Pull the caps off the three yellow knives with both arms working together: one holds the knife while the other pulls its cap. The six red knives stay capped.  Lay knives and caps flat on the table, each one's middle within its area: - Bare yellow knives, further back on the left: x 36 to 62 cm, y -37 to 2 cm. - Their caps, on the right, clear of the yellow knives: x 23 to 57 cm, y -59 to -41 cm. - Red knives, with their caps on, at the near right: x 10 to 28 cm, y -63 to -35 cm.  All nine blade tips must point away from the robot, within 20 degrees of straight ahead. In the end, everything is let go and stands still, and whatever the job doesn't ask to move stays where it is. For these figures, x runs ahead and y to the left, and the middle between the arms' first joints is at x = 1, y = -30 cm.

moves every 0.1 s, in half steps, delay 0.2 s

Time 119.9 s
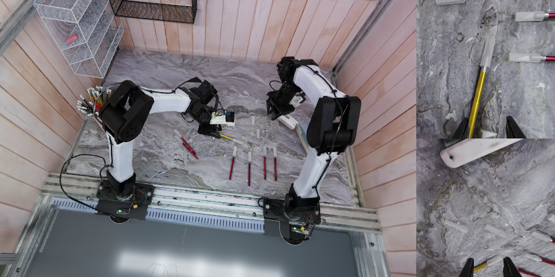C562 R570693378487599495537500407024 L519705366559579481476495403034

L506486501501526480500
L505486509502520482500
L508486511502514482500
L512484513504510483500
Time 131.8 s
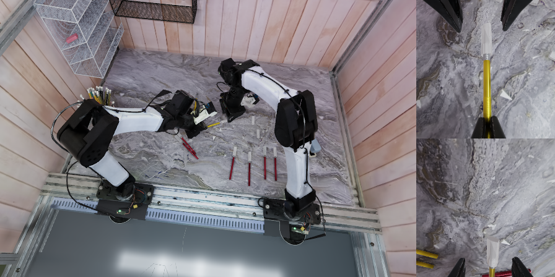C562 R526697379486599495536500407039 L505700369563573526537501407007

R497512496 L504492497
R497510496 L504492497
R497510496 L504492497
R497510496 L502494498
R497510496 L502496498
R497508496
R497508496
R497510496 L499502496
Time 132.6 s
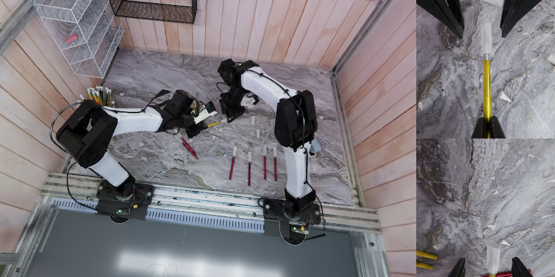C562 R526697379486599495536500407039 L505699369564572526537501407007

R497510496 L499502496
R497508496
R497508496
R497508496
R497508496
R497508496
R499508496
R500506498
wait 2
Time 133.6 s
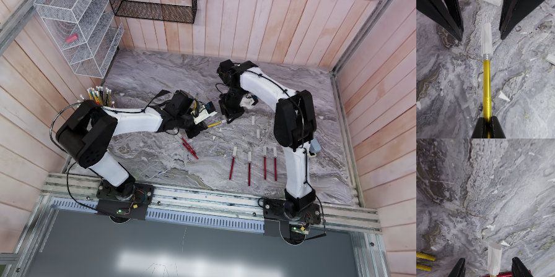C562 R525698378487599494536499407039 L505699369564572526537500407007

hold
hold
R500506500500500500487
R500514500500500500486
R498520498500500500491
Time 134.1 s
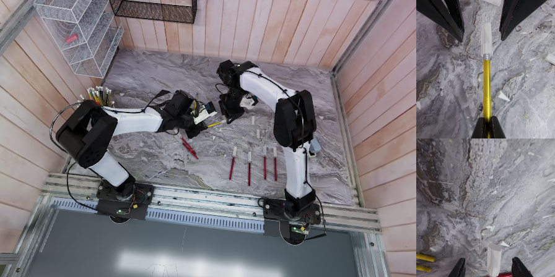C562 R525698379486599494536499407035 L505699369564572526537500407007

R496522499
R496516501502498500474
R496508503502498502474
R499502506502500502489
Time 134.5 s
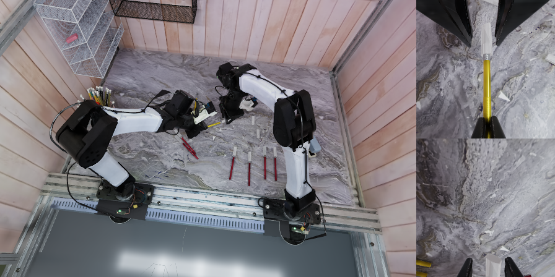C562 R525701377487599493536498407011 L505699369564573526538500407007

R499500508504500501489
R499500508504500501489
R506498511 L500498500
R512498513 L496498499
R529496520506500497490 L489498495500502500494
R542494525505500495490 L483498494498502502494
R559492531507500491490 L479498491
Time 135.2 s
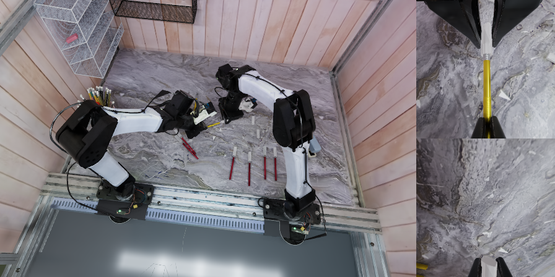C562 R525702377487599492537498407011 L505699368563573526538500407007

R574492539509500489490 L476500487
R589490545512502484490 L470502486
R591490544512502482490 L472502486497502504494
R560488528509498489490 L479508491497502506494
